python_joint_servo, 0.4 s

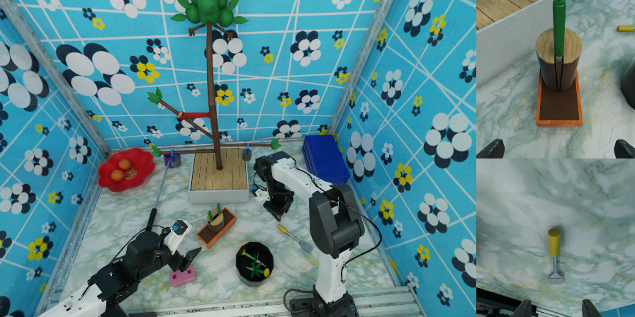R joints 21 111 87 -83 8 -24, 286 -223 100, -22 -22 -95, 71 -70 0, 39. L joints -42 49 19 -3 5 3, 208 100 122, 57 -62 -55, -74 -67 -1, 84. Camera -65 -43 839, 65 -4 -76, -7 -100 -1
right.servo_j([0.359, 1.931, 1.525, -1.440, 0.134, -0.418])
right.gripper.move(0.039)
left.servo_j([-0.735, 0.854, 0.326, -0.045, 0.080, 0.059])
left.gripper.move(0.084)

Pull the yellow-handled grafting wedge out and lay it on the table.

right.servo_j([0.366, 1.926, 1.541, -1.464, 0.132, -0.406])
right.gripper.move(0.040)
